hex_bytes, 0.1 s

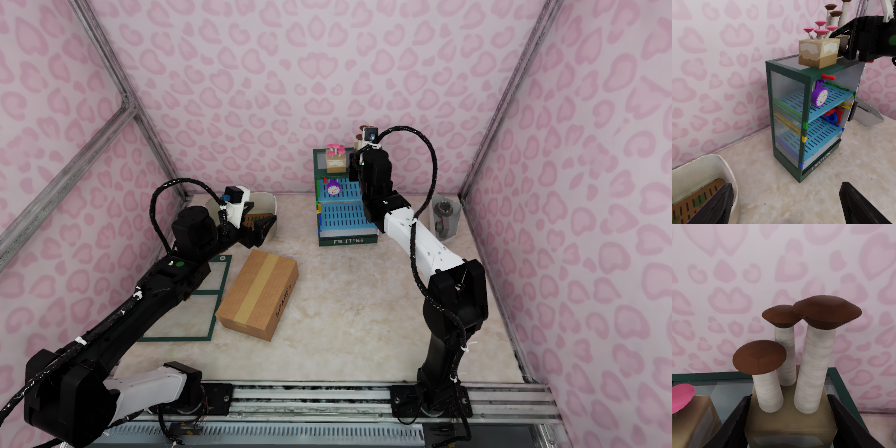R 83 512 691, -4 9 100, 100 1 4, 54. L -191 570 516, 57 18 80, 81 1 -58, 77. Camera 880, 0 77 64, 100 0 0

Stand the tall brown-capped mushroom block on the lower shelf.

85E7E77A980381A815DBC80080080080080080028A
